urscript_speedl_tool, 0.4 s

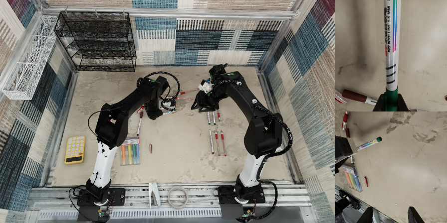R 145 821 500, -53 85 -2, 85 53 -1, 42. L -64 919 510, -2 100 -4, 39 -3 -92, 13. Camera 980, 1 86 51, 100 -1 0

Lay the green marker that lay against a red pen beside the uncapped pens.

speedl(in_tool([0.000, 0.000, 0.000, 0.00, 0.00, 0.00]), a=5) # right
rq_move(140) # right
speedl(in_tool([0.054, 0.091, -0.013, -0.67, 0.17, -0.82]), a=5) # left
rq_move(255) # left
